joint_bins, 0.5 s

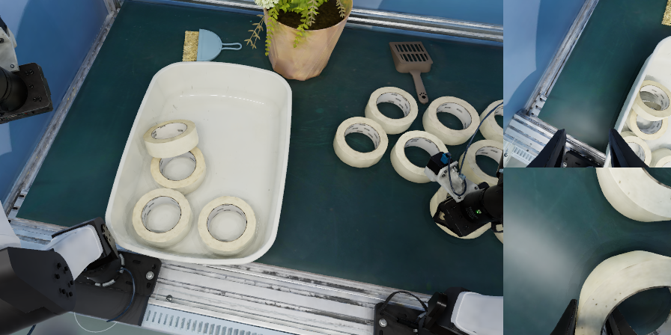R joints -15 78 38 -42 -12 -54, 223 -329 41, 18 17 -97, 63 -78 -1, 23. L joints 33 59 73 -75 2 3, 189 420 262, 43 23 -87, 49 -87 1, 42. Camera -117 -1 746, 47 9 -88, 19 -98 0

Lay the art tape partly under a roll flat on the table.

127 135 120 143 127 127 0 128 128 128 128 128 128 114
